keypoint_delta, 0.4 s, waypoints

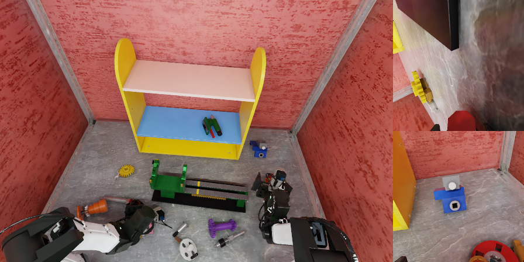R 329 761 418, 24 22 95, 97 4 -25, 93. L -226 857 336, -17 56 81, -6 81 -58, 34. Camera 882, 2 75 66, 100 -3 0

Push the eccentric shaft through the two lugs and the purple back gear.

R500500500 L501499502505500501503508497
